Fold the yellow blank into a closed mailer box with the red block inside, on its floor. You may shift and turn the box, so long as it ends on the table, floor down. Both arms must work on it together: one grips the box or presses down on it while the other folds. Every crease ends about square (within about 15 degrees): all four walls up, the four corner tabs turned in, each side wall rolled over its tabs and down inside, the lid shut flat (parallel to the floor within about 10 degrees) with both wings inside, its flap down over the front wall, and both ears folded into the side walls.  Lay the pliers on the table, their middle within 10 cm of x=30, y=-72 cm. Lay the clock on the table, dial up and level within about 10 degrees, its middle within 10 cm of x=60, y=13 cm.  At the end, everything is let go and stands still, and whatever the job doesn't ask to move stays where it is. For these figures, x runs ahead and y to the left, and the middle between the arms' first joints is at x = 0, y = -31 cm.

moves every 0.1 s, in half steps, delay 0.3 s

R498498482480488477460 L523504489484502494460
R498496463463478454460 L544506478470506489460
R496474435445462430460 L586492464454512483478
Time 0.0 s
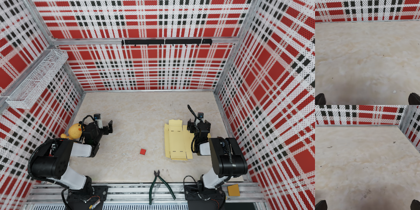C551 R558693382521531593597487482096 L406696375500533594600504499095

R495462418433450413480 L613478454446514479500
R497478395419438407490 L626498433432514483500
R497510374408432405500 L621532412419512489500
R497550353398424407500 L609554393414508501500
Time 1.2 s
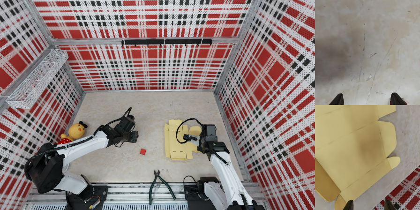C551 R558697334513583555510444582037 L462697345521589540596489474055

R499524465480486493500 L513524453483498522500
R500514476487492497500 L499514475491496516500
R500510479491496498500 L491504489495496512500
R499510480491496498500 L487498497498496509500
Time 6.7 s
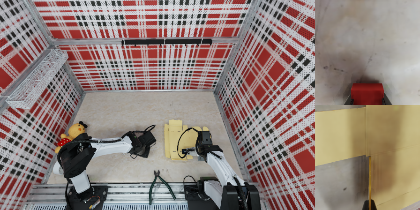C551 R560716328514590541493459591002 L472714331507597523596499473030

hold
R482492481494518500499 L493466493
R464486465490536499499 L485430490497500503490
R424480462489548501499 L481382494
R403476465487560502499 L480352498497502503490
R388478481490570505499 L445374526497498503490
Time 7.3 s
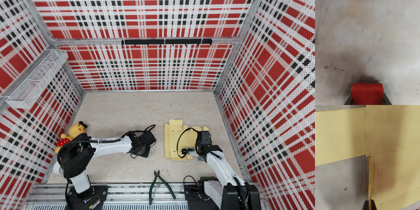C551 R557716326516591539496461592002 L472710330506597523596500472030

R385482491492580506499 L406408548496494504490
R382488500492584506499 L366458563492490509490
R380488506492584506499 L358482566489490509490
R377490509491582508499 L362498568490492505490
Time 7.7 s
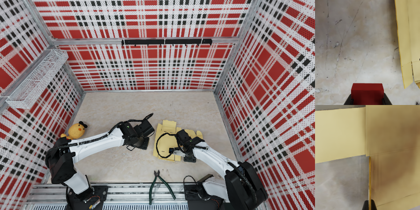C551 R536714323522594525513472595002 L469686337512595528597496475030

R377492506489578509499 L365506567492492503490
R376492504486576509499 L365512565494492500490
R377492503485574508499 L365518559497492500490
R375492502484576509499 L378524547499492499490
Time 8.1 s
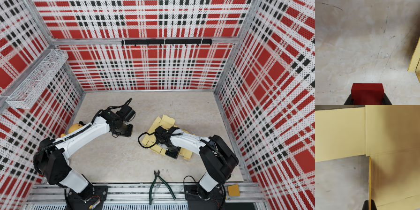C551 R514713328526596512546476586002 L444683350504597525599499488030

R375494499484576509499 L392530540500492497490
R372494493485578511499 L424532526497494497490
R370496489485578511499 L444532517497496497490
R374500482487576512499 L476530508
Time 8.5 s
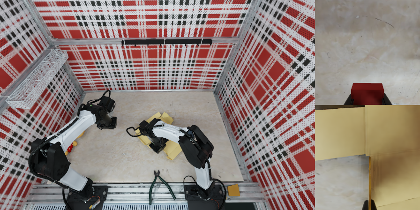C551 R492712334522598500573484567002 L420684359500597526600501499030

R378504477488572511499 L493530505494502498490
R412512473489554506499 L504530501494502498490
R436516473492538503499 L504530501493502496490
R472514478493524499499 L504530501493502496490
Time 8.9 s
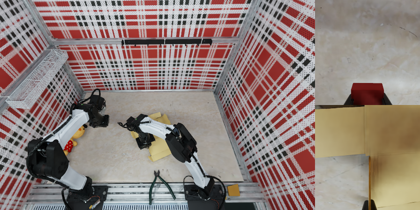C551 R468711336511599490593493536002 L413684361499596527600501502030

R482508490496516499499 L503530500494502498490
R489504498497510500499 L501524499
R490504499497506500499 L501514499
R493504499
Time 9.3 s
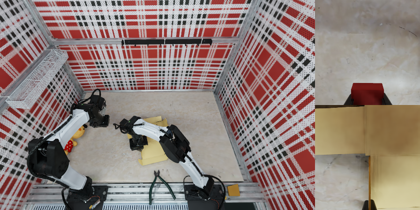C551 R464713333510599486596494526002 L413686362500597525600500501030

R493504499
R496504499
hold
hold
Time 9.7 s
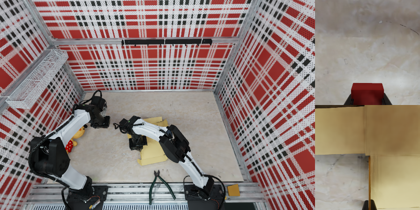C551 R463713334509599486597495524002 L413688362500597525600499500030

hold
hold
hold
hold
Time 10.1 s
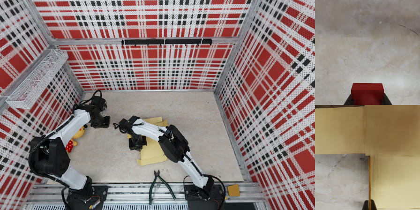C551 R463713334509598485597495523002 L413688362501597525600499500030

R500502500500500500523 L517500502500496500490
R500500500500500500523 L534502506501492499490
R490466505504498514516 L561504509501492499490
R482432511506496529500 L583500512504494498490
R507402522518498546500 L593498516507494498490
R534374531535498560500 L592494520508494500490
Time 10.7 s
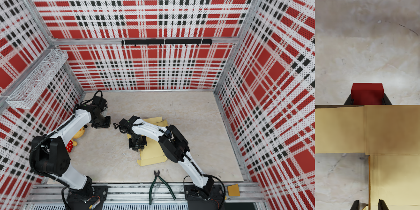C551 R463713333509598484597495523024 L417690361501597523600499502030

R587382535547502561500 L589494520508492500490
R610404542556502560500 L589496520508492500490
R621440551553500552500 L589496517507492501490
R619462565548496545500 L590496516507492501490
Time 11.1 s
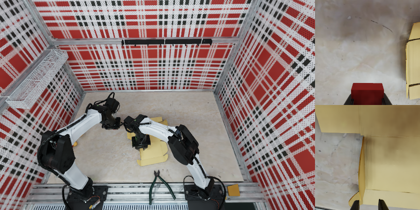C551 R470700333491599491597511522024 L432692362502598522600498500030

R590476607536494538500 L590496516507492501490
R569488631524490530500 L587498511504492501490
R537494651514488523500 L586500509504494501490
R520498655505486518500 L585500506503494503490
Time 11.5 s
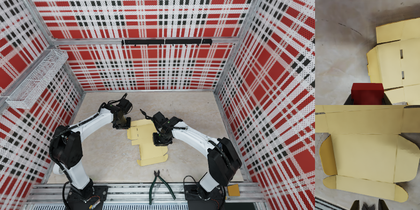C551 R495692340473596509595525518024 L447694363502597523600498500030

R507494645505486518500 L585502504503494503490
R509490626504488514500 L587502505503494503490
R508492587503490511500 L588504506504494501490
R507496565503492508500 L590506510504496501490
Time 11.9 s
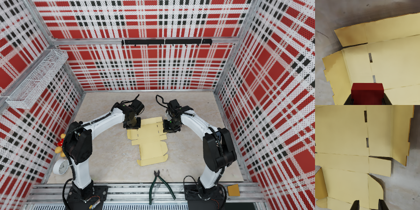C551 R503694368465593510593533517024 L463696365502597523600498500030

R503496530503494505500 L571530507504496501490
R501494514503494505500 L551554506504498501490
R498490506504496504500 L524564500
R498488509506496505500 L510566501
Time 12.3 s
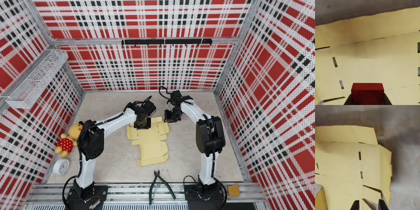C551 R504695378463592508592535518024 L476699366504597524600496500030

R498490511507496504500 L501556499503498505490
R498490511509496505500 L500548497503498505490
R499492510507498504500 L503528500
R499492510507498504500 L503516500
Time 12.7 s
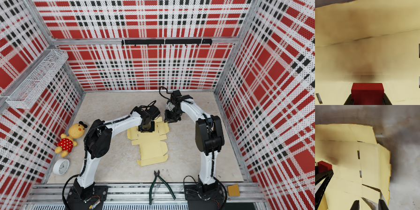C551 R504695377462592507591536519024 L478710365502597523600498500030

R499492510506500502500 L504504501
R498494506 L503504500
R500494503 L503504497
R500496500 L503504497
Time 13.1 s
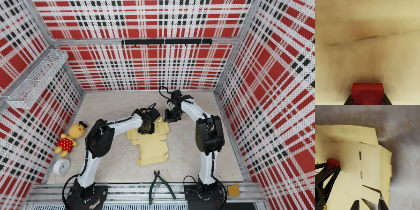C551 R504694378461592508591537520024 L478713365502597523600498500030

L501504496
R500496497 L501504496
R500496497
R501498496
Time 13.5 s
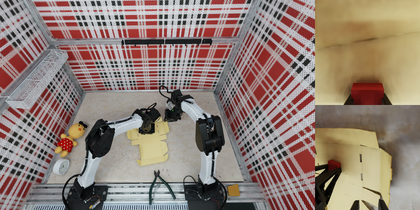C551 R503694379461591509591537520024 L478713365501597524600499500030

R501498496
R500498497
R501496499
hold
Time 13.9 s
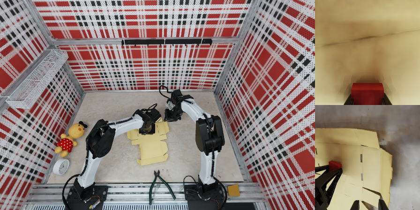C551 R503694379461591509591537520024 L478713365501597525600499501030

hold
hold
hold
hold
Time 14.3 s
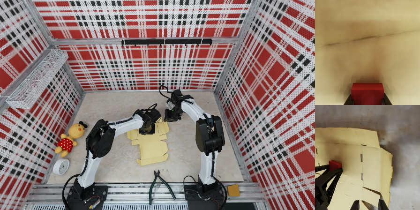C551 R503693379461591510591537521024 L478713365500597525600499501030

hold
R501502499499500499476 L500500500499500501540
R501502499499500499476 L500500500500500500540
R501500499500500500492 L501500501500500500540
L504500501500500497523
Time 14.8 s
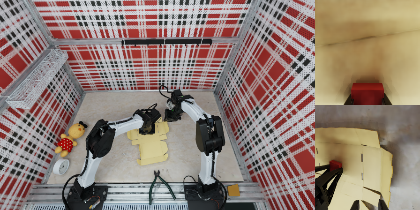C551 R503693379461591510591537521008 L478713365500597525600499501035

L510500501498502493518
L513502501498502493508
L514502499497502492500
L508502500
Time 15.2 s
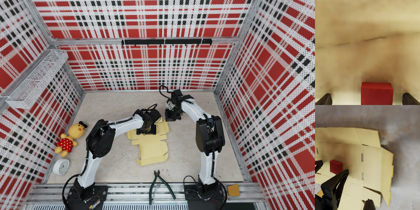C551 R503693379461591510591537520000 L476713365496597526600504501088

L504500501
L501468501500504497500
L503436500501510496500
R481510507500502500500 L508412509506528484500
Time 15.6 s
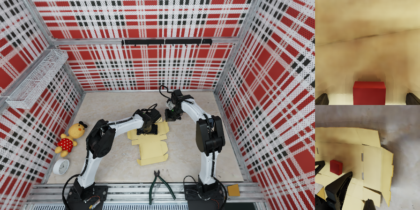C551 R504693379461591510591537520000 L478713365500597524600499501089

R461516511501504501500 L514390520511544472500
R443526513 L502382537516564455500
R430536513503504500500 L489386546519580445500
R426548514 L474420547518590441500
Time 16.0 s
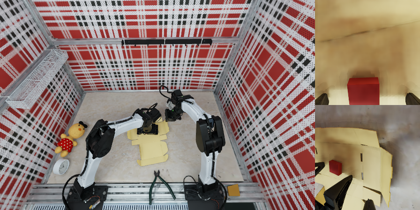C551 R503693379460591510591537519000 L480710364507598521599495491089

R429558517498506496500 L476450543518596441500
R434568517498506496500 L479462530516598440500
R436566521 L480460520516600437500
R446568522 L480466517512596436500
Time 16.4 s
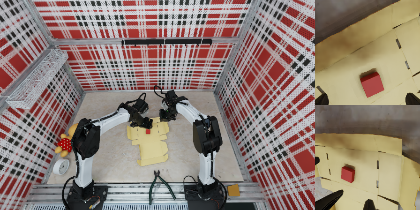C551 R492695379459590512590538520000 L472701372537591516587472459089

R456576520503502497500 L478470515509594436500
R475578516501502496500 L478476515509584441500
R492582506498500493500 L479480511511576446500
R501578499495500490500 L487502499505554456500
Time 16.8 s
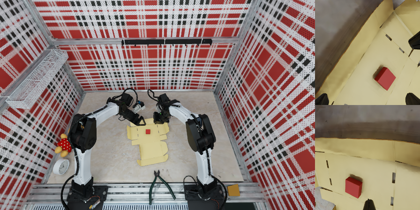C551 R484702379459591512590538519000 L465700379564577497553454429089

R503572497495500490500 L495524490497536468500
R504568496494500489500 L501514474496520478500
R505568494494500489500 L506490478503510484500
R504558496495500490500 L508470475505504488500
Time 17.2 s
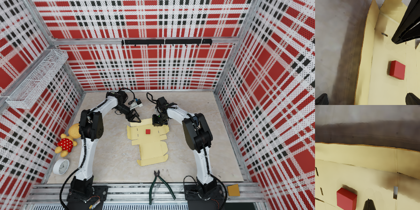C551 R484710379461591510591537518000 L461706385575564480520450416089

R501548496495500493500 L507470468504502496500
R499540499497500495500 L506468466
R496536502497500495500 L506464463
R497536500497500495500 L509460460
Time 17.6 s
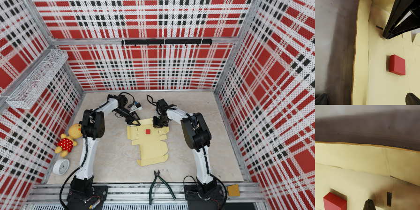C551 R485714378463592509592536517000 L461708382577559477514448416089

R497536500497500495500 L512454457501500499500
R497532500497500495500 L512448460
R497526500 L512444462
R497526500 L511446470
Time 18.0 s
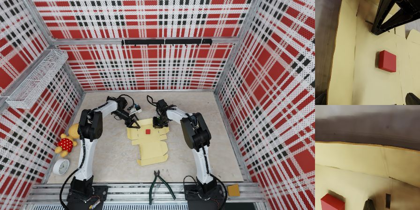C551 R485715378463592508592535516000 L462708376577559476514447417089

R499526499 L510452474504500498500
R500526497 L510460482
R501526499 L510464485500502497500
R501526499 L511454488501502496500
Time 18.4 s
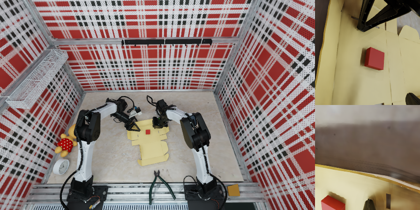C551 R484715378462592508592536517000 L462707371576560476516447417089

R501526499 L511446491504502496500
R501526499 L508420518513496501500
R501526499 L504394547524488506500
R501526499 L502382513528454517500
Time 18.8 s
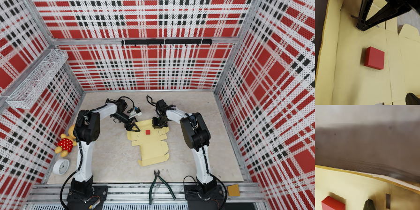C551 R484715378462592508592536517000 L462707371576560476516447417089

R501526499 L498382469528422525500
R501526499 L495408412510394528500
R503526500 L502428416501378525500
R503526500 L495460421492364525500
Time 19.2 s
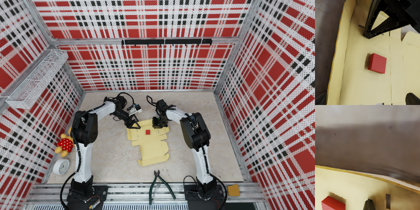C551 R484715378462592508592536517000 L461700367572568490533453418089

R503526500 L479486415480356528500
R503524500 L474492412482354529500
R503526500 L469492414488352529500
R503526500 L482512433490370520500
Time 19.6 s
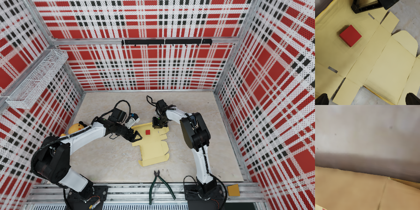C551 R484715378462592508592536517000 L463694343554582519576461448089

R503526500 L491532450491386513500
R503524500 L498544493498424506500
R503526500 L504550525504458501500
R503526500 L499540537507478498500
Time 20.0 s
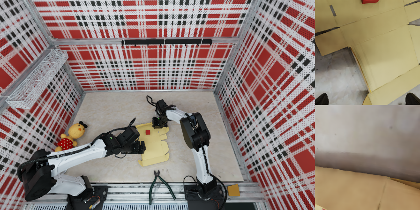C551 R484715378462592508592536517000 L467696325528590532596471498089

R503526500 L496534534507486498500
R503526500 L495514527507490498500
R503526500 L496500523508492497500
R503526500 L497490519508494497500
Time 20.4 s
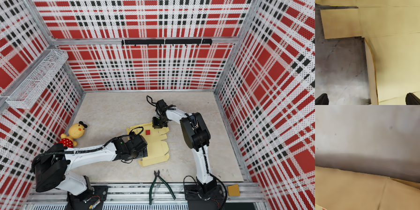C551 R484715378462592508592536517000 L468707326519593533596476513089

R503524500 L495488517508494500500
R503526500 L494488516508494500500
R503526500 L492488515508494500500
R503526500 L494488513506494500500
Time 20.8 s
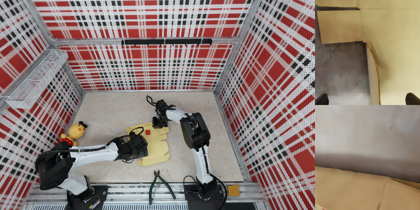C551 R484715378462592508592536517000 L468708327519592534596475514089

R503526500 L495490509504496498500
R503526500 L498490506
R503526500 L500492503
R503526500 L500492500
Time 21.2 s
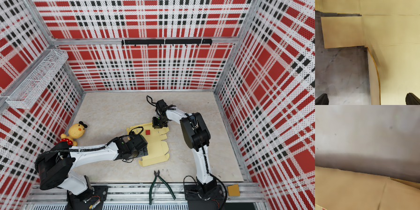C551 R484715378462592508592536517000 L467708329518592536596475516089

R503524500 L501494499
R503526500
R503526500
R503526500
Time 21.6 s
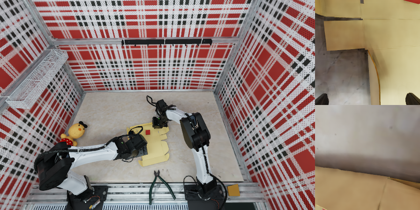C551 R484715378462592508592536517000 L467707329519591537595474516089

R503526500
R503526500 L504510498499492501460
R503526500 L510518498499486501460
R503526500 L510518501499486501460
R503524500 L510516501499492501460
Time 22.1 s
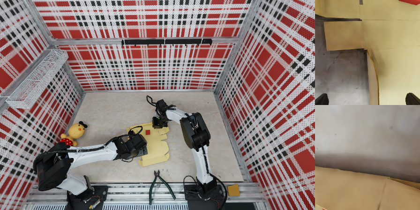C551 R484715378462592508592536517000 L467707329518591537595474518061

R503526500 L510508501500496500460
R503526500 L511502502503500500478
R504526498498500493500 L508504500
R505526497498500493500 L505506497
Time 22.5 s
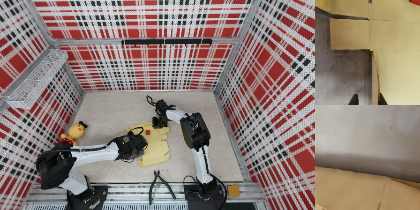C551 R484715378462592508592536517000 L467708329517591538594473523004

R505526497498500493500 L504506498
R505526497498500493500 L504504498
R505526497498500493500 L504502498
R505526497498500493500 L504502498
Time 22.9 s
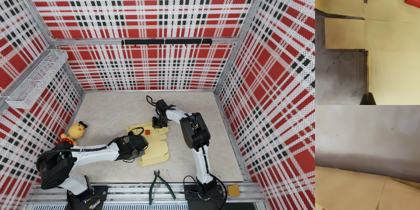C551 R484715378462592508592536517000 L468708329516591539594474522002

R505526497498500493500 L491486498493500520498
R505526497498500493500 L480470496488498540498
R505526497498500493500 L480460504486500549498
R505526497498500493500 L481452510490500550498
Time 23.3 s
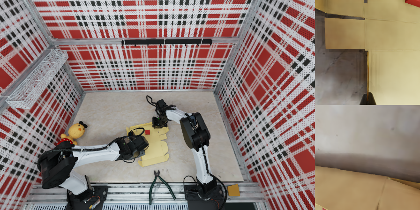C551 R484715378462592508592536517000 L468708330512592537595479523002

R505526497498500493500 L483454522495502539498
R505528497498500493500 L485456532502502531498
R507528495498500493500 L485460541508502518498
R507528495498500493500 L487462547512502508498
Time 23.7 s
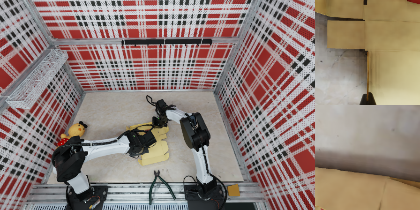C551 R484715378462592509592536517000 L469704331494595529597499523002

R507528495498500493500 L486468552513502503498
R508528494497500492500 L485472556511500502498
R509530490494500492500 L486478552511498502498
R510530485491500492500 L486484546511498502498
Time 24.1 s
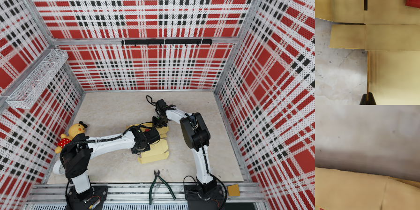C551 R483714380461592511591537517000 L469700333489595528598505521002

R510528482491500492500 L488488540511496499498
R510528482491500492500 L491486535511496499498
R510526482491500492500 L492488530511496499498
R510526482491500492500 L493488526508496500498
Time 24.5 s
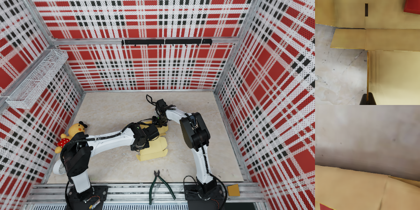C551 R483714380461591511591537518000 L468700336488595528598506521002

R510526482491500492500 L493488526508496500498
R510526482491500492500 L493488526508496500498
R510526482491500492500 L493488526508496500498
R510526482491500492500 L493488526508496500498
R510526482491500492500 L494488524508496500498
R512526481491500492500 L497490519508496500498
